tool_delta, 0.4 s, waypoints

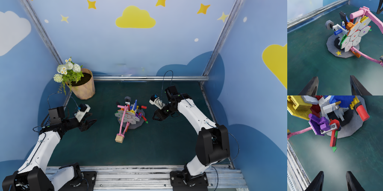R 77 721 427, -55 83 9, 62 33 71, 35. L -296 700 408, 65 47 59, 67 0 -74, 54. Camera 889, 0 77 63, 100 0 0

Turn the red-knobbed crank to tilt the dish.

R556568527513547447499 L500500500500500500499
